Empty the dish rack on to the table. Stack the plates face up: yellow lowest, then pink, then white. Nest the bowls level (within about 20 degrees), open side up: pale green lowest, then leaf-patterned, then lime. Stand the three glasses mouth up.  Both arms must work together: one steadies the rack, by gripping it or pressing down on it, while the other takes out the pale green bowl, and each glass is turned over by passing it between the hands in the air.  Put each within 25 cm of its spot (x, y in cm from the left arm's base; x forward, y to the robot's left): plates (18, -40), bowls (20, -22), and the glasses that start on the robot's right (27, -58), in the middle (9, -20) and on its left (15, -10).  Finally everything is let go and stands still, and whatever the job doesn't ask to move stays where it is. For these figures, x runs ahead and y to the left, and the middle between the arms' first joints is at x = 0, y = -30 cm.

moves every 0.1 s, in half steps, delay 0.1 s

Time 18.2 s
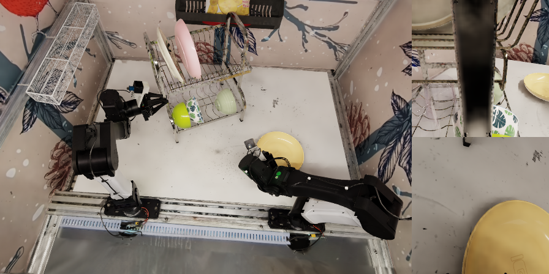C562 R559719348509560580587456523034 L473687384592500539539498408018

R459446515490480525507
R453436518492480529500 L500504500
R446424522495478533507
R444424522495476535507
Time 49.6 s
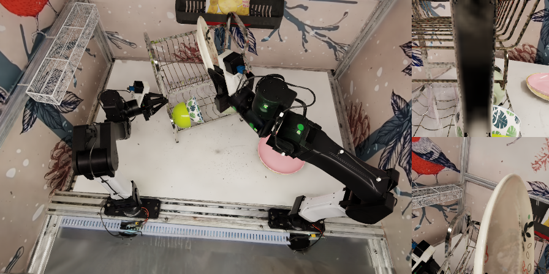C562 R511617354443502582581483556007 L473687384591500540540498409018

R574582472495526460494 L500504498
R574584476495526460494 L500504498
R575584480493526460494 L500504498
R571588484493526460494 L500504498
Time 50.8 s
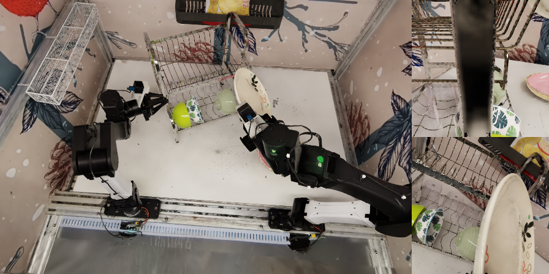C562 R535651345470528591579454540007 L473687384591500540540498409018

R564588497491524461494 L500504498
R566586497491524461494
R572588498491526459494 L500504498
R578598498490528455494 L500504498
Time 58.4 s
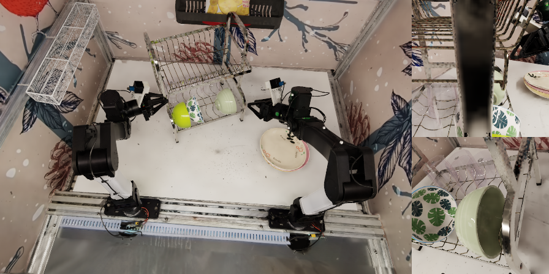C562 R551696388428539557569542559040 L473687384591500541541498409018

R482492481492486507500
R485494483492488507500 L500504498
R489498485494490504500
R493504487494494502500
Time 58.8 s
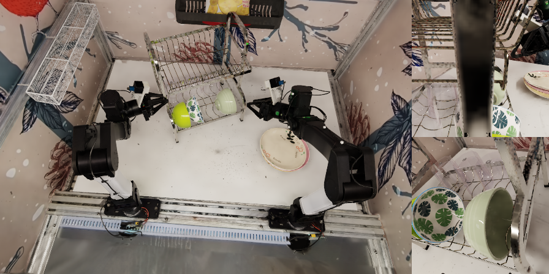C562 R549695387425538554566544561040 L473687384591500541541498409018

R495506490494496500500 L500504498
R498504496
L500504498
L500504498
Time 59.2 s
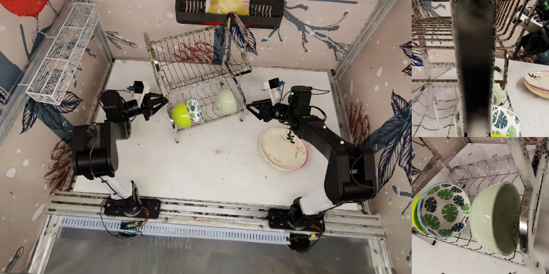C562 R548695386423539551564546561040 L473687384591500541541498409018

L500504498
hold
R481510516
R462518527 L500504498
R451522536
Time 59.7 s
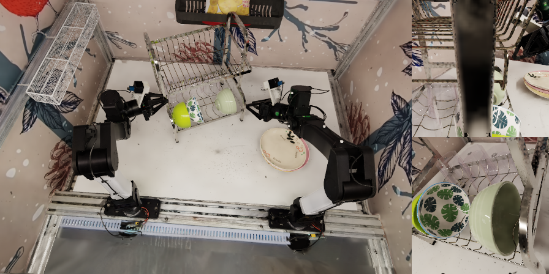C562 R547697387423539550563547561040 L473687384591500541541498409018

R451518538 L500504498
R459506541508506501500 L500504498
R465500543508508501500
R469500539508508501500 L500504498
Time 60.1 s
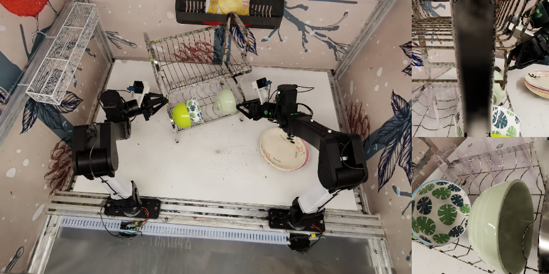C562 R538702391422540548563548562040 L473687384591500541541498409018

R471500534508508501500
R474500530508506501500 L500504498
R478498528506506502500 L500504498
R482496525506506502500
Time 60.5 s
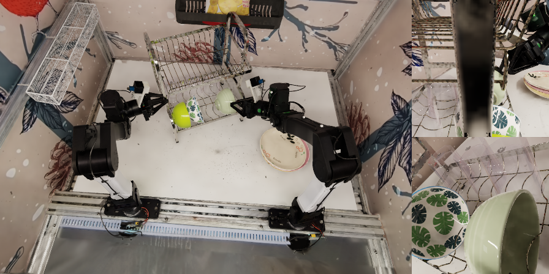C562 R534704394422540548563547562040 L473687384591500541541498409018

R486494523506506500500 L500504498
R489492519506506500500
R491494517506506500500 L500504498
R489500511508504499500
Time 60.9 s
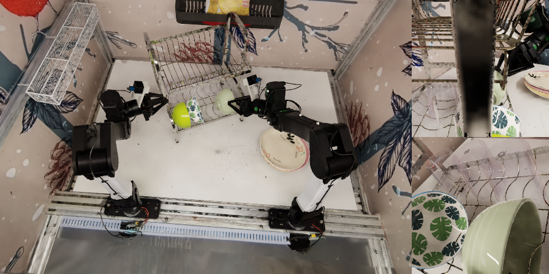C562 R532704396423540549563547562040 L473687384591500541541498409018

R485506507508504499500 L500504498
R478506504510500499491
R474504504510498497491 L500504498
R464502501512492497492
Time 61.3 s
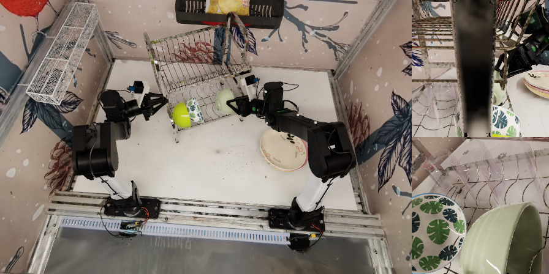C562 R531705397424540551565544562032 L473687384591500541541498409018

R452498496512486497500 L500504498
R443496494512484497500 L500504498
R437492491512482497500 L500504498
R443496488510480497492 L500504498
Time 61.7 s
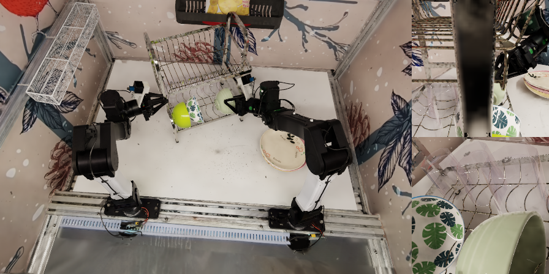C562 R526705398423540549563541566029 L473687384591500541541498409018

R463496495510484497492
R482498497506490498484 L500504498
R482494497506490500488 L500504498
R484488497506492502484 L500504498
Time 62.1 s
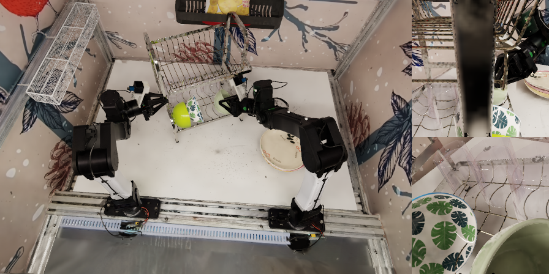C562 R521706397419540544558538572015 L473687384591500541541498409018

R484486497506496500485 L500504498
R484480497506500504486 L500504498
R484470497508502505487 L500504498
R481460493511506511487 L500504498
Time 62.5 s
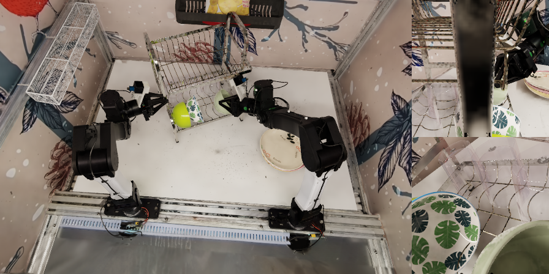C562 R521706397418539543557539573014 L473687384591500541541498409018

R481446489515508517490 L500504498
R481432481520512525490 L500504498
R486416471524512528491 L500504498
R487410457526510524491 L500504498
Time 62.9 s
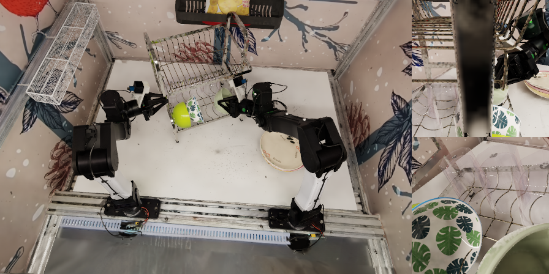C562 R520705396419534548558538572010 L473687384591500541541498409018

R484412447523510518491 L500504498
R481422433521508510491
R484434429518510505491
R486448423516512499491
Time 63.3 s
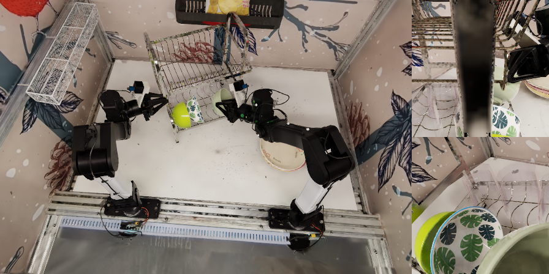C562 R517698387419527552558536573010 L473687384591500541541498409018

R490458421515512493491
R494466426513514491491 L502504498
R499468438515514491491 L502502498
R505468456517514493491
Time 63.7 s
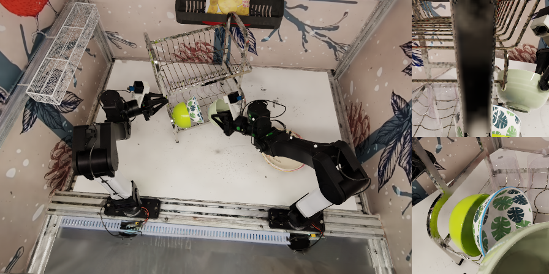C562 R512697371421532552560532573010 L473687384591500541541498409018

R508468477518514497491
R509466485518512499491
R507466485516512499491
R505462482518510501491
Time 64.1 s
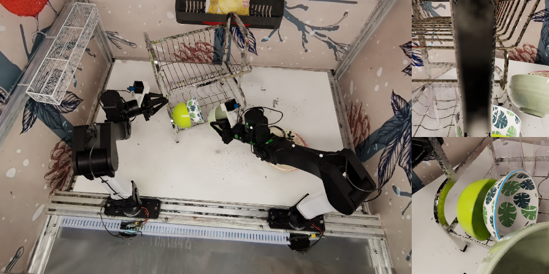C562 R512698366424537553564528572010 L473687384591500541541498409018

R503458484518508503491
R503458488518508505491
R505460492516508505491
R505460490516508505491
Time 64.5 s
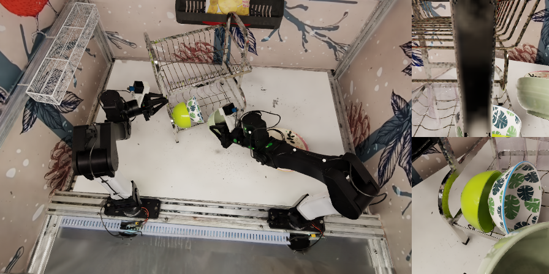C562 R512699362426539554565526571010 L473687384591500541541498409018

R503460490516508505491
R504458496517508507491
R504458502517506509491
R506458506517506509491
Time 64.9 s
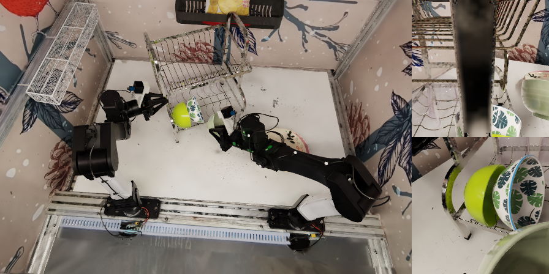C562 R511699360427541554566524571010 L473687384591500541541498409018

R507456508517506509491
R507454508517506511491
R505454508519506511491
R503456508517504511491
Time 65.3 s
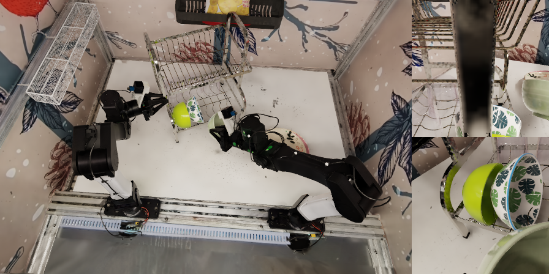C562 R512699360428540556567523570010 L473687384591500541541498409018

R499462508515504509491
R496472506511502507491
R496482504506500506491
R496490502
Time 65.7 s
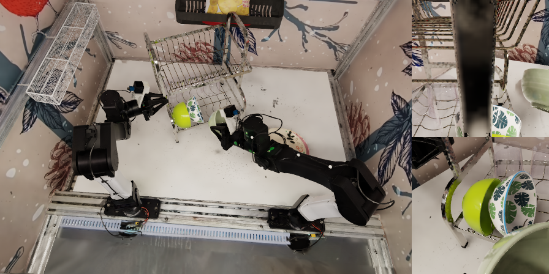C562 R512695361427535559568521570010 L473687384591500541541498409018

R498496500
hold
hold
hold
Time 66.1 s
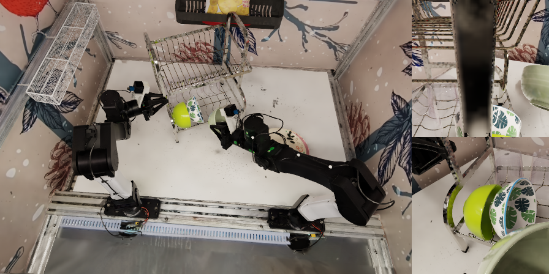C562 R512693361427533560567521571010 L473687384591500541541498409018

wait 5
R486516477497500486491
R470528454496502472491
R473528458496502474491
R475526458495506466491
R477524466497512462491
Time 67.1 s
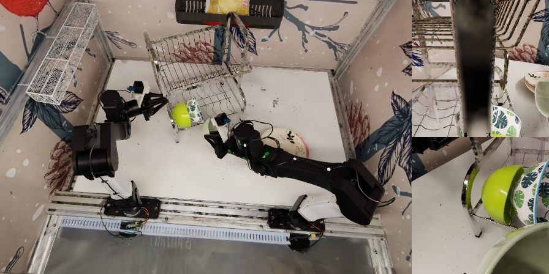C562 R507698352427541555565517574010 L473687384591500541541498409018

R486516481500514468491
R479530467499510462491
R483550465494514454491
R490550477495516456491
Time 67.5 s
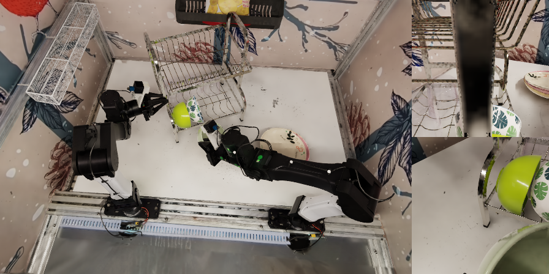C562 R501700345435552556568506573010 L473687384591500541541498409018

R485550465495514456491
R489552465496516452491
R498544478497518458491
R496550468497514456491
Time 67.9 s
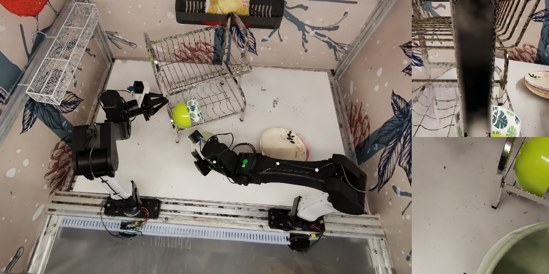C562 R493705336444563554567496574010 L473687384591500541541498409018

R499556466498516450491
R495566462498516446491
R495572456498514446491
R511576465500516448491
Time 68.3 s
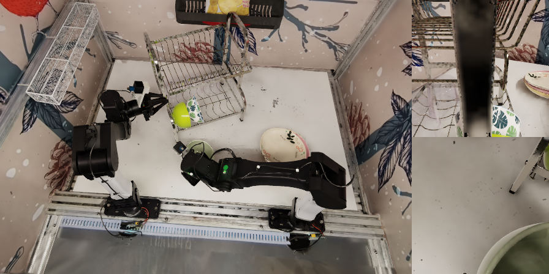C562 R486712328456573552566487574010 L473687384591500541541498409018

R522574478502516452491
R534574495505516461491
R539574507508514469491
R539566513508512475491
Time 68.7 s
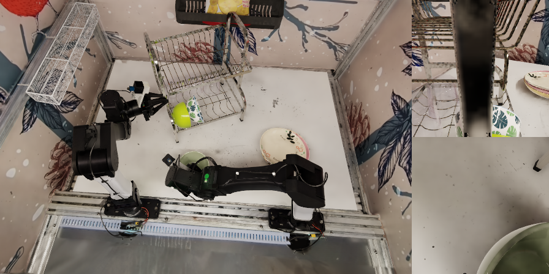C562 R485722323466579551566481573010 L473687384591500541541498409018

R539564515508512479491
R537560513509510481491
R535552513509510481491
R533540513509510481514
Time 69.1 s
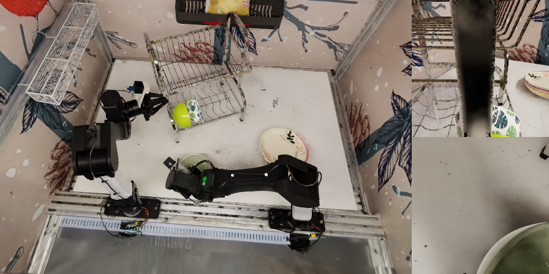C562 R486728323468580551566480573010 L473687384591500541541498409018

R531530514509510481511
R535528513509510481509
R537532509506508479500
R539534507504508478500
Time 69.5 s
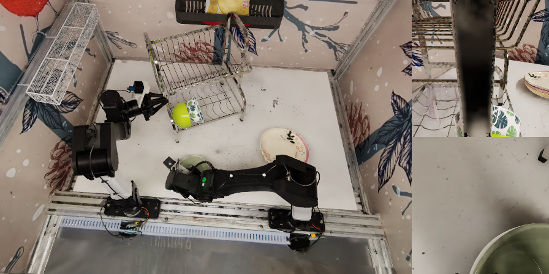C562 R485727324467578553567480571021 L473687384591500541541498409018

R541536505504506478500
R544522501502506478500
R548506494500504480500
R547488484501502482500
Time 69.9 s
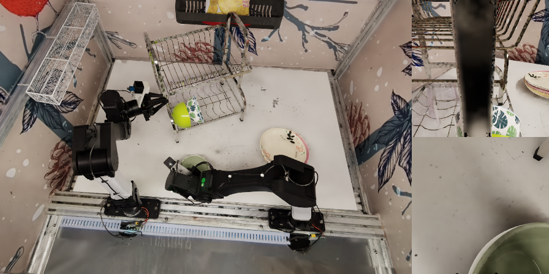C562 R486729325471578555568476569021 L473687384591500541541498409018

R544472476499502486500
R543456485500502494509
R540446497498502504509
R542448519497504512514
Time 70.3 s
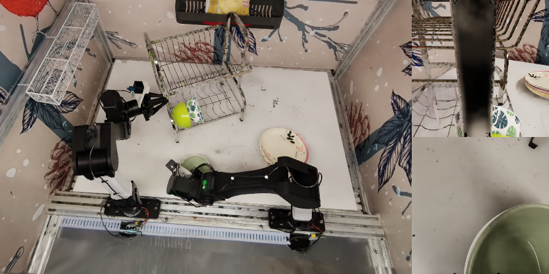C562 R490725323472578555568475570029 L473687384591500541541498409018

R543458535495502516509
R538464551492502525514
R526464556491498533510
R517462559489494543514
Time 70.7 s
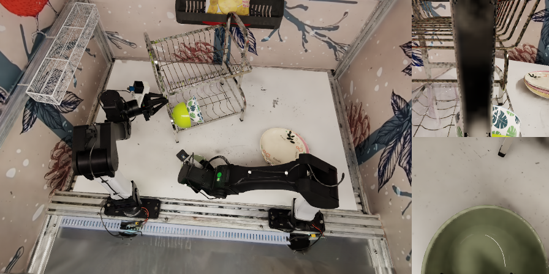C562 R497719331467576556574483565046 L473687384591500541541498409018

R507458560490492551509
R503456564490490557505
R497452566491488561500
R485456539494486547500
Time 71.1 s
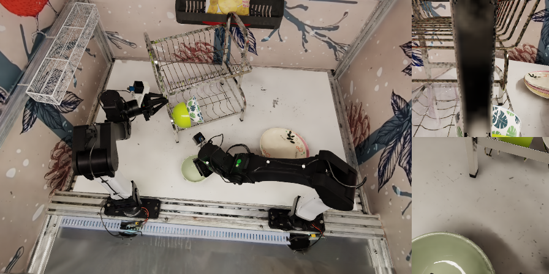C562 R503716344453569555578503562055 L473687384591500541541498409018

R481452540496484548500
R481448544496484552500
R489458533497486544500
R495454544498488546500
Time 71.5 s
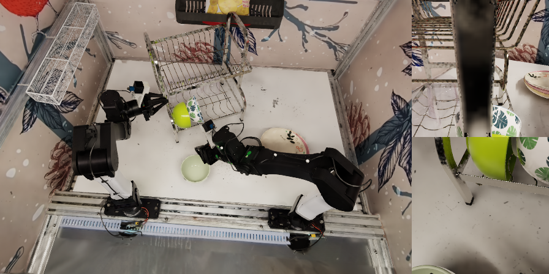C562 R505713355441560554577520561055 L473687384591500541541498409018

R490450547498486552500
R486458531497486544500
R493462543496488546500
R491464543494488549500
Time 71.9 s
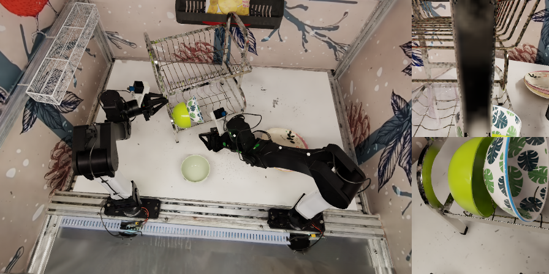C562 R506708363431548554572535560055 L473687384591500541541498409018

R488468531495486542500
R493468533497488540500
R490464527499488538500
R490464527499488538500
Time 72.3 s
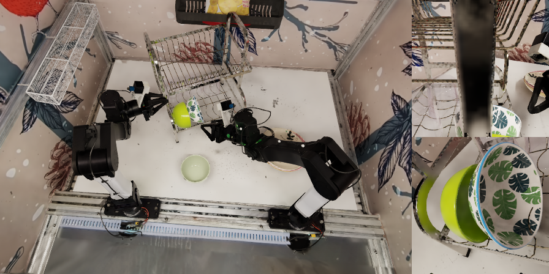C562 R507707371425538553566548558055 L473687384591500541541498409018

R492468521500488530500
R491466517502488526500
R487462513504488524500
R487462513504490524500
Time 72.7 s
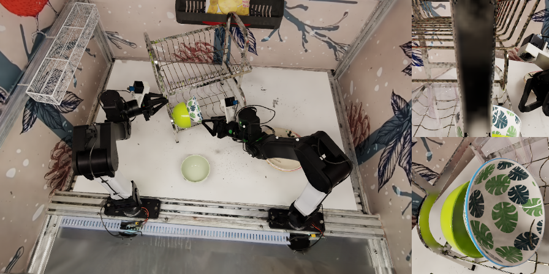C562 R508706375420530552559558557055 L473687384591500541541498409018

R489464517504490522500
R491464517506492520500
R491464517506492520500
R491464517505492518500
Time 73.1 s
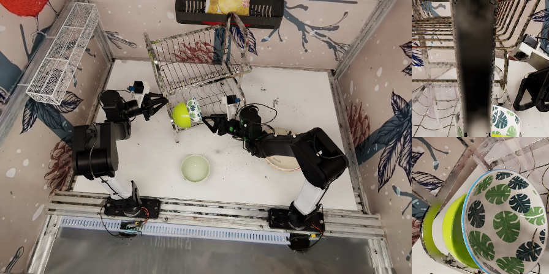C562 R508705378418525552555562556055 L473687384591500541541498409018

R491468513505490516500
R490468507507490511500
R490472501507490510500
R490474497507492508500
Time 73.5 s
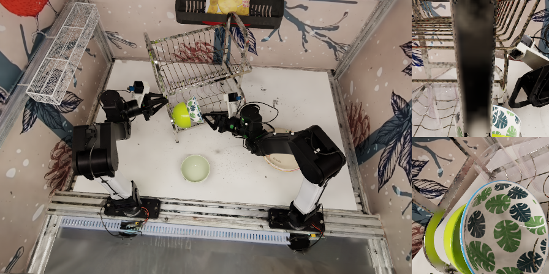C562 R508704380417522552552564556055 L473687384591500541541498409018

R490476499506492506500
R492480499504492506500
R492482499504492504500
R496490498502494504500
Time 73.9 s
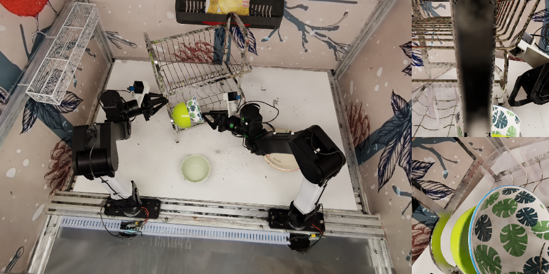C562 R507701380416518550549565559055 L473687384591500541541498409018

hold
hold
hold
hold
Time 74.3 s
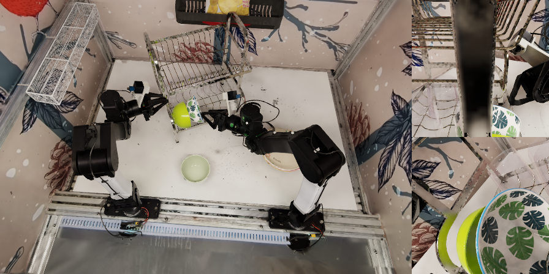C562 R506701380414517549547565560055 L473687384591500541541498409018

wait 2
R485502513
R466504527500500502500
R452506532
R448508528
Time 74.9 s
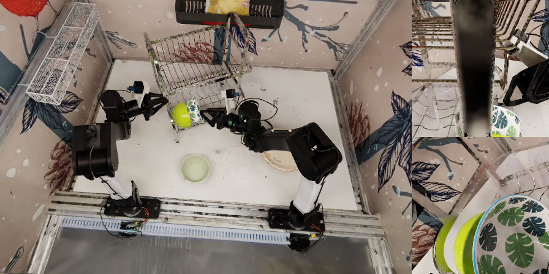C562 R503701384414516549547565560055 L473687384591500541541498409018

R449508520
R453506520
R465510519498502498496
R471514516
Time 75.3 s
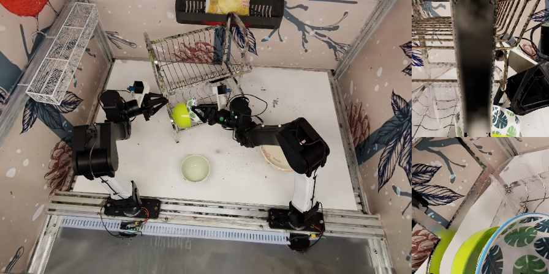C562 R496701388413514548545565562054 L473687384591500541541498409018

R479516512496504496486
R481518508494504496488
R486518505494502496482
R490516503494502496487
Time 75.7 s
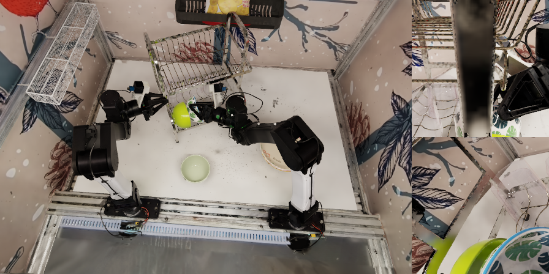C562 R493702390413514548545565561035 L473687384591500541541498409018

R494514500496502496480
R496512498496502496486
R496512498496502496493
R496512498496502496500
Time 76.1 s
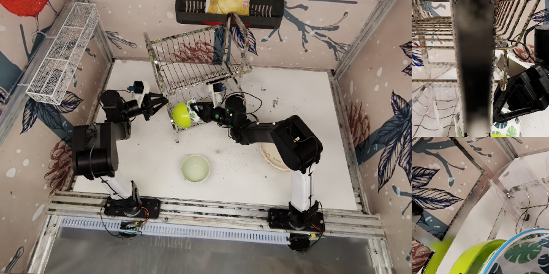C562 R493702390414514548545565561015 L473687384591500541541498409018

R496512498
R498510498
R500506500498502498491
R500504500498500498491
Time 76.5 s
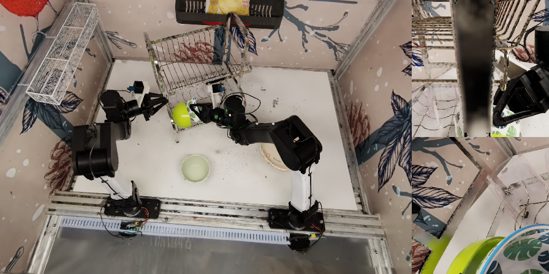C562 R492703389414515548545566560013 L473687384591500541541498409018

R504506504
R506506506
R504504504
R502506502
R506496502500502498490
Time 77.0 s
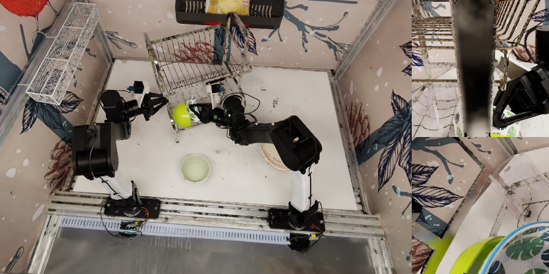C562 R492703389414516548545566560010 L473687384591500541541498409018

R510484501
R514470501
R520454500
R534438493508504503491
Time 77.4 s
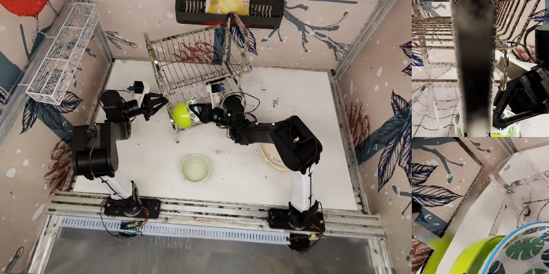C562 R492703389414518547546566559010 L473687384591500541541498409018

R543424485517506509491
R545412462529508512491
R539402437537506513491
R524404418541502505491
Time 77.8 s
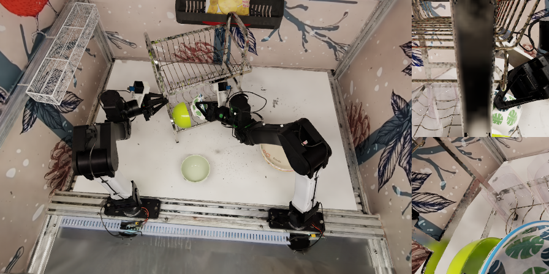C562 R499698389418517554551563558010 L473687384591500541541498409018

R507414405538500497491
R498442400533496487491
R500464402531496480491
R507464437527500486491
